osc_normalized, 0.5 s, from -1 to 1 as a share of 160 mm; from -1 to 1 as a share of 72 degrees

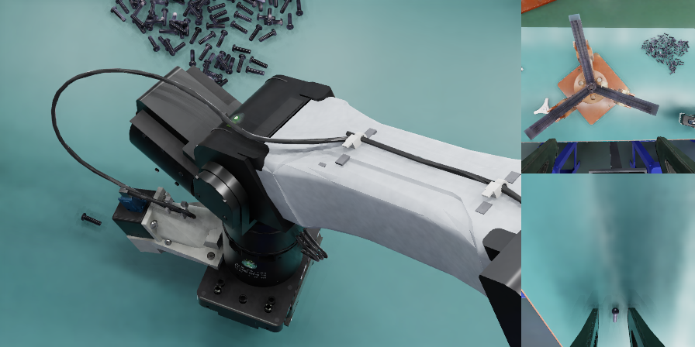R 217 16 16, -1 0 -100, 98 -20 -1, 28. L 272 350 316, 48 -2 -88, 0 -100 2, 92. Camera -95 -25 836, 45 6 -89, 16 -99 1

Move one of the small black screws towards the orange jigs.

[-0.001, 0.004, 0.003, 0.000, 0.000, 0.000, 0.39, 0.000, 0.000, 0.000, 0.000, 0.000, 0.000, -1.00]
